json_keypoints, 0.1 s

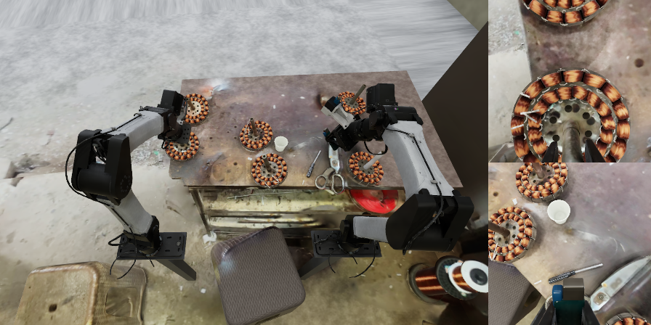R 281 -258 206, 41 39 -82, 69 -73 -1, 21. L 372 248 88, 41 2 -91, -15 -98 -9, 23. Camera -198 22 862, 51 -1 -86, -1 -100 0
{"right": {"points": [232.0, -304.9, 304.5, 267.4, -242.9, 206.0, 295.3, -272.6, 205.8]}, "left": {"points": [323.2, 246.0, 197.4, 368.5, 226.7, 85.8, 375.1, 269.2, 89.5]}}

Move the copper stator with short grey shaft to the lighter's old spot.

{"right": {"points": [231.9, -305.0, 304.4, 274.4, -250.6, 205.8, 288.1, -265.1, 205.7]}, "left": {"points": [325.0, 246.3, 195.5, 370.4, 214.4, 83.6, 380.5, 283.0, 89.8]}}
